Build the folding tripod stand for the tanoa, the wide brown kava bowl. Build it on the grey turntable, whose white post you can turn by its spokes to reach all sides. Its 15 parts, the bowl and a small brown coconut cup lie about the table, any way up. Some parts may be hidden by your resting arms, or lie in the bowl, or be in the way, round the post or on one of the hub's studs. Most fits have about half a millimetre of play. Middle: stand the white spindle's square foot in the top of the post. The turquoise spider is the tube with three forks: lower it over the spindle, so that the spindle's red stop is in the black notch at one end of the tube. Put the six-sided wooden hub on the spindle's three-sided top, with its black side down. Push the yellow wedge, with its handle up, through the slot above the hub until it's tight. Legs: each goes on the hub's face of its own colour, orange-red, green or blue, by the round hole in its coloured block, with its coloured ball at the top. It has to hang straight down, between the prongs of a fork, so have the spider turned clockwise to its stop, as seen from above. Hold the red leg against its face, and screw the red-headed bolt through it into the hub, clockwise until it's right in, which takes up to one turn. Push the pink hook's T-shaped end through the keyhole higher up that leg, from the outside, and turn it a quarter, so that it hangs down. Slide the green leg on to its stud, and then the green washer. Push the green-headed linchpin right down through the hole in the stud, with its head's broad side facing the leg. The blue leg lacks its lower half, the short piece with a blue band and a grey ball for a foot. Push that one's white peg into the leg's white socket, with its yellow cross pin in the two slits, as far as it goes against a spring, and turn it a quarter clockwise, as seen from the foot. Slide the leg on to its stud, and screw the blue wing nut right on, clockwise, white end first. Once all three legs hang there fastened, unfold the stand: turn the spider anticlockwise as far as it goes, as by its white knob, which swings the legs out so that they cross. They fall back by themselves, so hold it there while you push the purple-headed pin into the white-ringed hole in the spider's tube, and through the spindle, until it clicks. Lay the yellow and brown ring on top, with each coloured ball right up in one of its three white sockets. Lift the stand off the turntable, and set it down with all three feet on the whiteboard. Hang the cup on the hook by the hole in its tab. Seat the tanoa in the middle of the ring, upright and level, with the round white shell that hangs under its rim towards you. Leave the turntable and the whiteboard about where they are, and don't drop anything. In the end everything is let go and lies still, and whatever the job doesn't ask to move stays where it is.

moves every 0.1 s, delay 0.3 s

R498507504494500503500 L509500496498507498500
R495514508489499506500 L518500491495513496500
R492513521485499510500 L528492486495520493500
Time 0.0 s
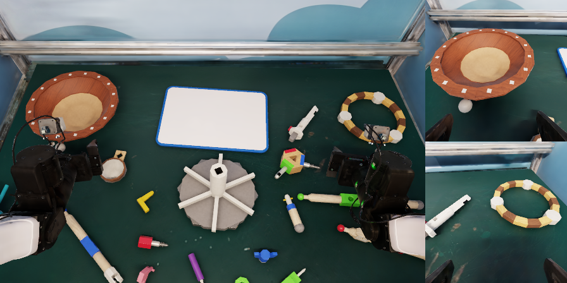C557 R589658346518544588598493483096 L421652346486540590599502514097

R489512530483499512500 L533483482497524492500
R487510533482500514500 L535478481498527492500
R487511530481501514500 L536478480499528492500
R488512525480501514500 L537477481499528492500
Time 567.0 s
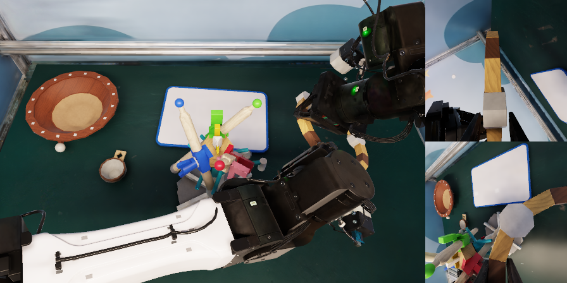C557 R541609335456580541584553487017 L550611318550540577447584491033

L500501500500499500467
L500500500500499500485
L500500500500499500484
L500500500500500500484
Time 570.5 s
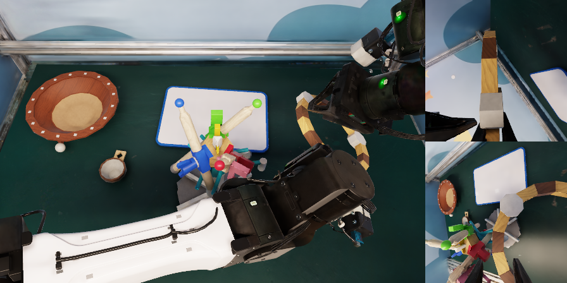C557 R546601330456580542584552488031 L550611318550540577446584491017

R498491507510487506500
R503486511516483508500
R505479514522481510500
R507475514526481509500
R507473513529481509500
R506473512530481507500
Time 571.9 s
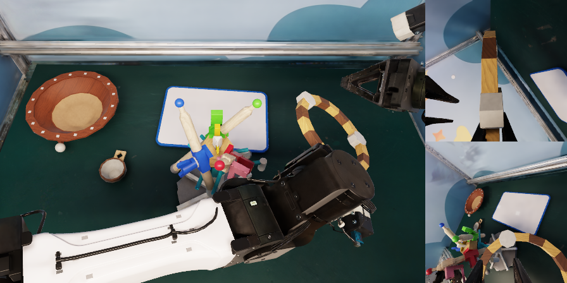C557 R558594341431547554571558540031 L550611318550540577446584491017

R498488501510495500500 L472463491504498497490
R497491500507496500500 L469463490505497497490
R497493499505497500500 L476483494503497501490
R497494499504498500500 L477491493503497502490
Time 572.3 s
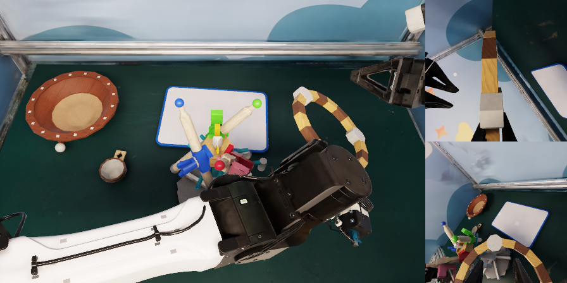C557 R561592343427539557568552552031 L546605317550538578448585492017

R498494500504498500500 L477497492503497502490
R498495500503498500500 L471493489504496501490
R498496499 L478491492503497500490
R499497499 L476484492504496497490
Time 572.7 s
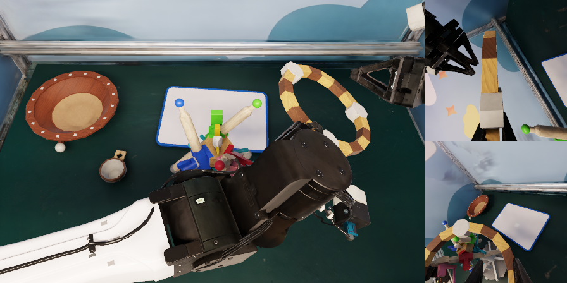C557 R561591343426537557567550555031 L538591315551531581455589495017

R499498500 L474484492504495496490
L470485491505494495490
L478489493504495496490
L476487494505494493490
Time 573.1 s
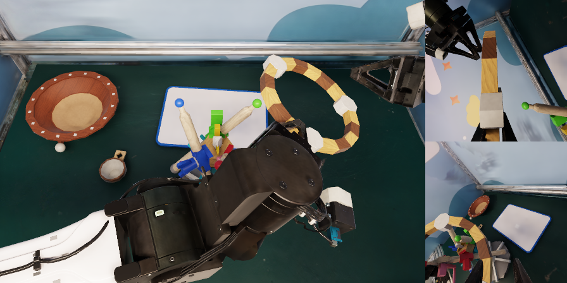C557 R560590343426536556566549556031 L530585312550526583458591497017

L474486495505493490490
L468486493505492489490
L476488495504494490490
L473488496504493485490
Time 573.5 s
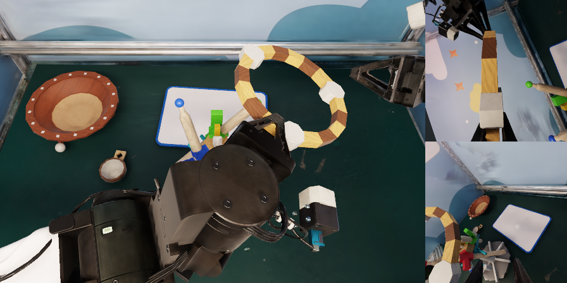C557 R560590343425536556566549557031 L520578309548519586465594499017

L470493497504492482490
L477500498502493486490
L479505501502492483490
L481510504502492480490
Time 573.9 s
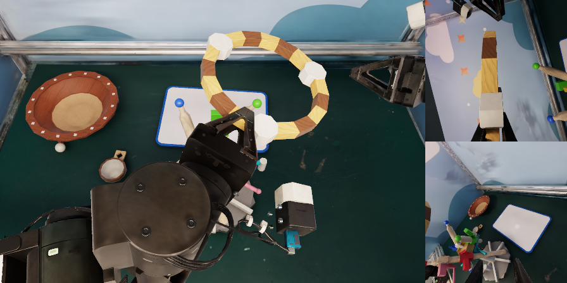C557 R560590343425536556566549557031 L510572306545508589477597502017

L485525505501493483490
L489529507500494486490
L494530507500496490490
L496529507500497493490
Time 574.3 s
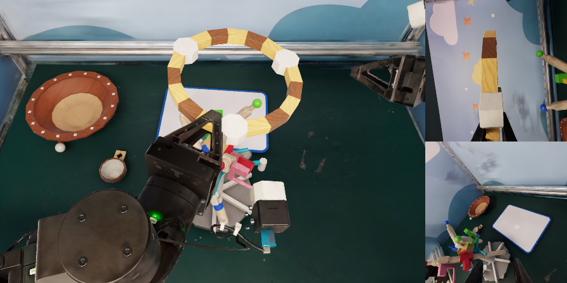C557 R560590343426536556566549557031 L501574306539499592492600504017

L497523505500498495490
L499520503500498496490
L500518502
L500520502500499499490
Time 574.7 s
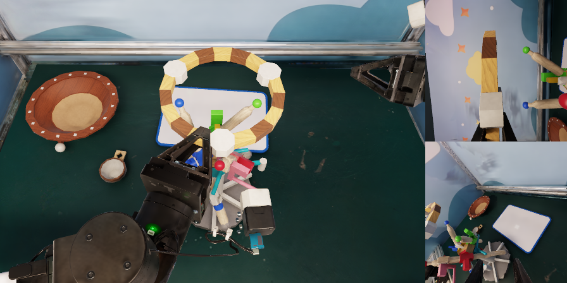C557 R560590343426536556566549557031 L499583307535497593499600504017

L501518502
L502517502
L502516502
L502518502
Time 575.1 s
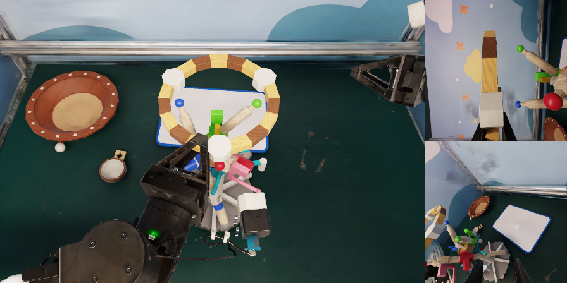C557 R560590343426536556566549557031 L498587307534496594501600504017

L503520503499500502490
L503520503499500503490
L503518503499500503490
L504517502
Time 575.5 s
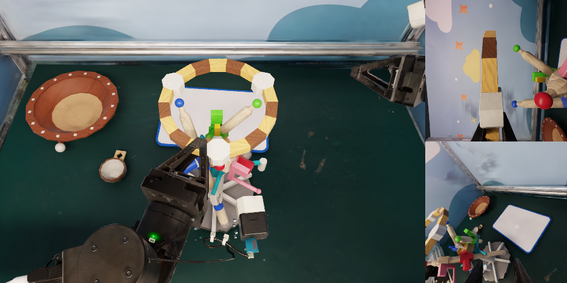C557 R560590343426536556566549557031 L498589307534495594502600504017

L504515502
L504514502
L504514502
L504514502
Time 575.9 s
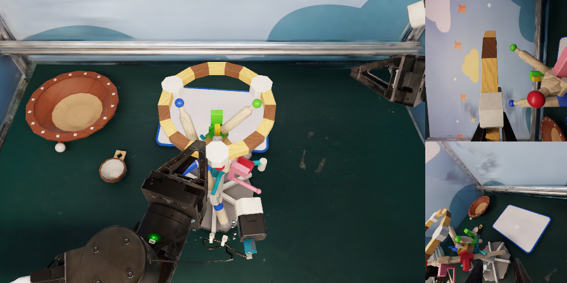C557 R560590343426536556566549557031 L497590307534495594502600504017

L504513502
L503510502
L502505501
hold
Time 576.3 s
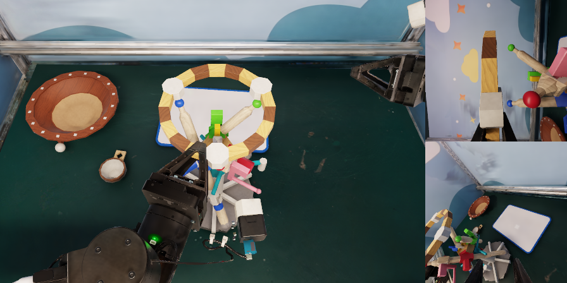C557 R560590343426536556566549557031 L498592307534496594501600504017

hold
hold
hold
hold
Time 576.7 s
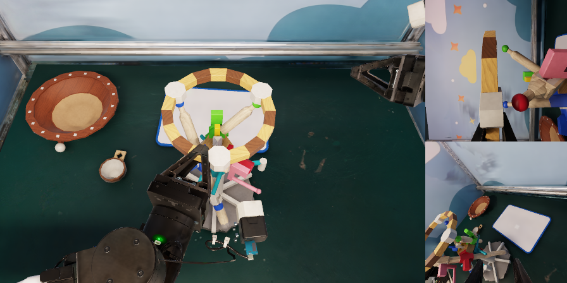C557 R560590343426536556566549557031 L498594308534497594499600504017

L501504500
L501508500499499500490
L501511500
L501512500
L500511500
L500509499
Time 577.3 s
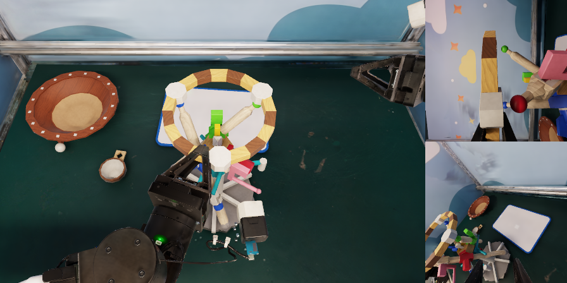C557 R560590343426536556566549557031 L499595308534497594499600503017

L500506499
L499506499
L499508500500500501490
L499508500
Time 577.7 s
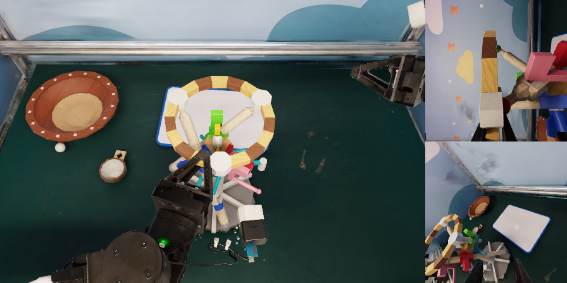C557 R560590343426536556566549557031 L499598308534498594499600503017

L500506500
L500504500
L500504500
L500504500
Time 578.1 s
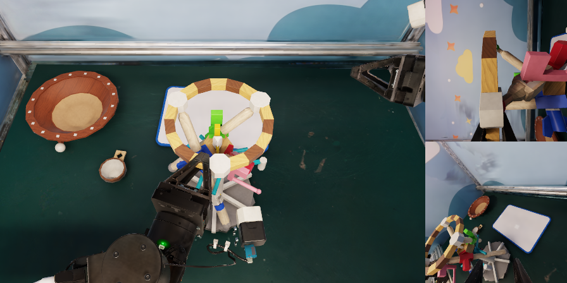C557 R560590343426536556566549557031 L498600308534497594500600503017

L500504500
L500504500
L500504500
L500504500
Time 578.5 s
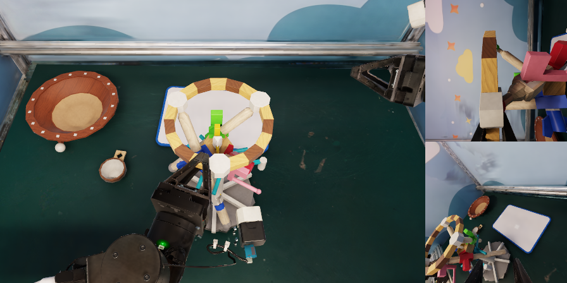C557 R560590343426536556566549557031 L498600308534497594500600503017

L501504500
L501503500
L501503500
L501503500
L501502500
L501502499
L500502500
L500502500
L500502500
L500502500
L500502500
L500502500499499501514
L499502500499499501511
L497503494499499501509
L494498489
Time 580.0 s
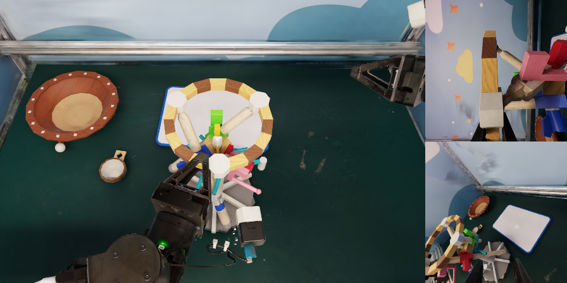C557 R560590343426536556567549557031 L498600308533497594499600503017

L494497489
L493497488
L493496489
L493496488
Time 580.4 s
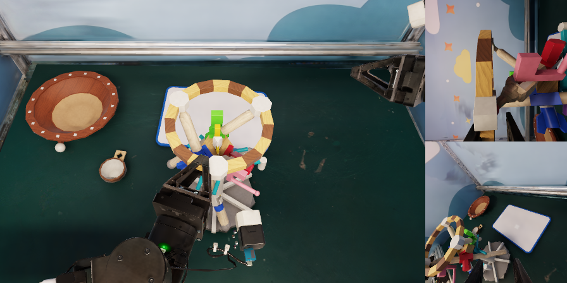C557 R560590343426536556566549557031 L498602307533499594497600502028

L494496489
L494496489
L493495490
L493495490
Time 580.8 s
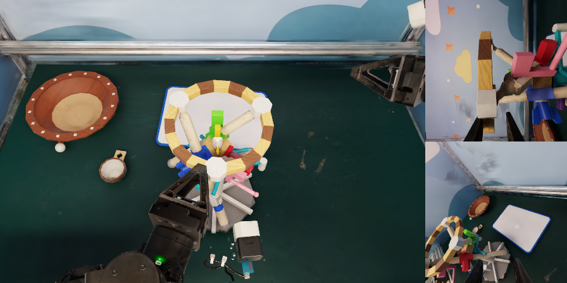C557 R560590343426536556566549557031 L497602303533499594497600502028

L494493494
L494490497502499496500
L494489499502500496500
L495489499502500496500
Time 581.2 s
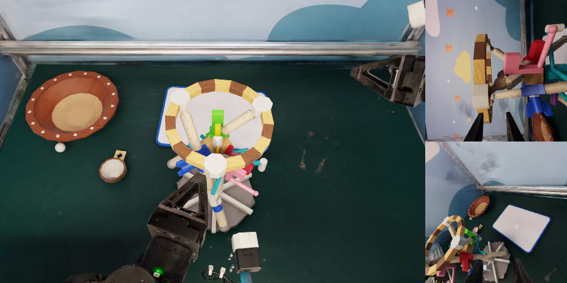C557 R560590343426536556566549557031 L497604300534500594495600501028

L495486499502500495500
L496486499502500495500
L497487499501500495500
L498491499501500496500
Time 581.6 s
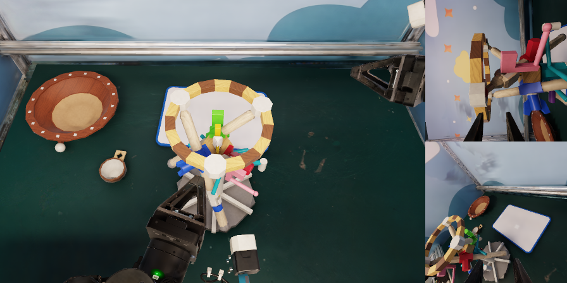C557 R560590343426536556566549557031 L496604300533501594494600501028

L500494499
L500496500
L500498500
L501498500
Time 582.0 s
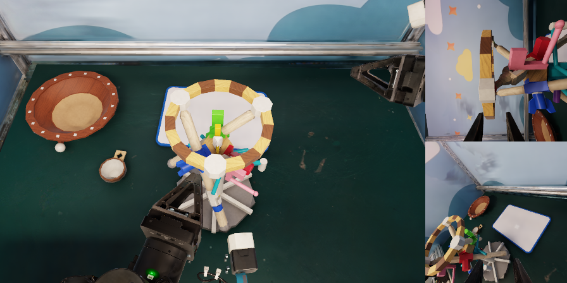C557 R560590343426536556566549557031 L495602300533498594497600503028

L501499500
L500502499497500493500
L500505498493500487500
L500510497490500480500
L500514496488499476500
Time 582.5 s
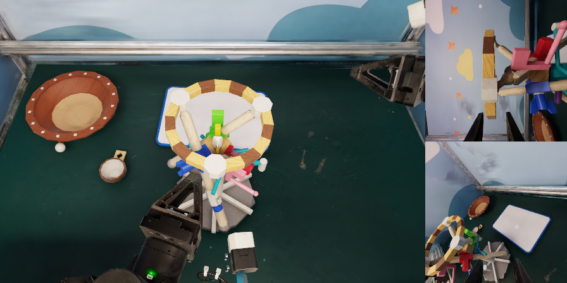C557 R560590343426536556566549557031 L495601300533498594499600503028

L499518496486499474500
L499522496486499474500
L500526497485499476500
L500528497485499477500
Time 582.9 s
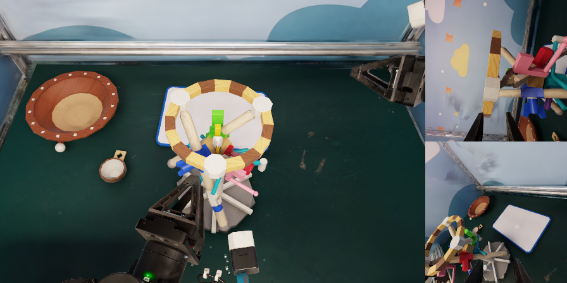C557 R560590343426536556567549557031 L496602299533499594518598495028

L500529497485498477500
L500530496486498478500
L500532496486497478500
L500531497486497478500
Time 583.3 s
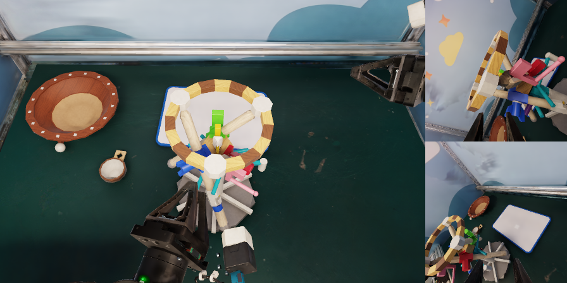C557 R560590343426536556567549557031 L495605298533501594544588483028

L499530497486497478500
L498530497486497477500
L498530497486496478500
L499531497487496478500
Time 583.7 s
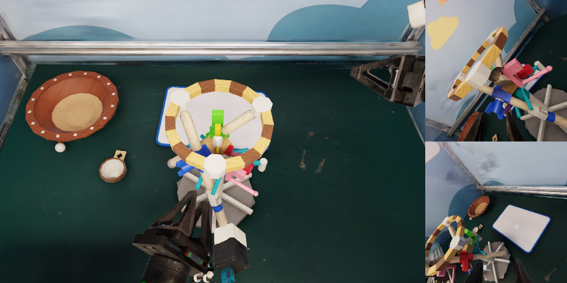C557 R560590343426536556567549557031 L496610296533505594565572474028

L499531497487495478514
L498531497487495478514
L497529498487495478508
L496529498487495478500
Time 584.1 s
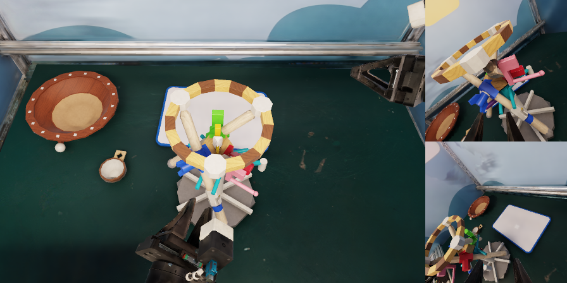C557 R560590343426536556567549557031 L496615295533508594581549468030

L497530498488494479500
L497531498488494479500
L497531499488494479500
L495530499488493479500
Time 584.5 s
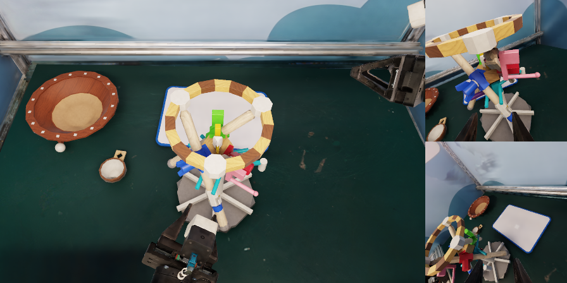C557 R560590343426536556567549557031 L497620294532511594592522466041

L496529500490494483500
L496530500492494487500
L496529501492494486500
L496527502491493483500
